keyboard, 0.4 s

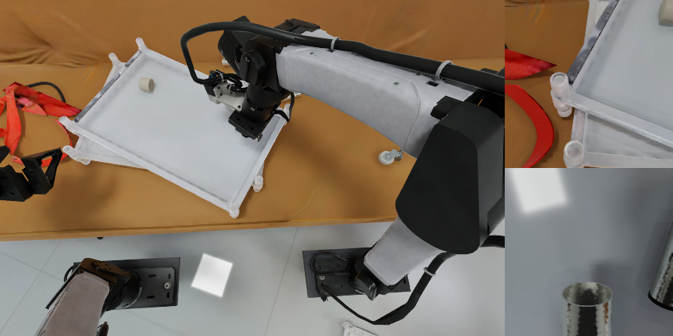R 6 472 276, -17 98 8, 52 2 85, 18. L -389 401 178, 6 54 84, 100 -1 -6, 91. Camera 567, 3 93 36, 100 -4 0

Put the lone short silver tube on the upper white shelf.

R> a15 f20 s3 k1 q1 l1 x18
